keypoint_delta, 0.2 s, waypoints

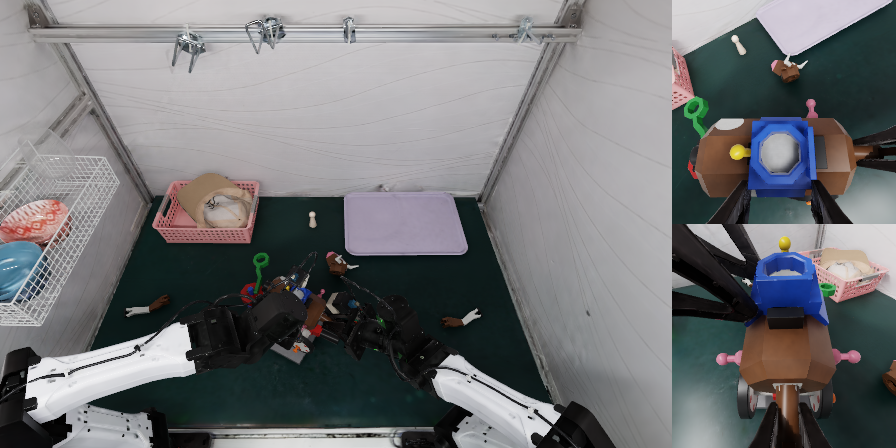R -11 733 344, -82 38 43, 46 -2 89, 16. L -95 680 350, 24 67 70, 87 17 -46, 41. Camera 900, 0 76 65, 100 0 0

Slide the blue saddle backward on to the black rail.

R500497500505495516491495488 L507500497465494517537509480
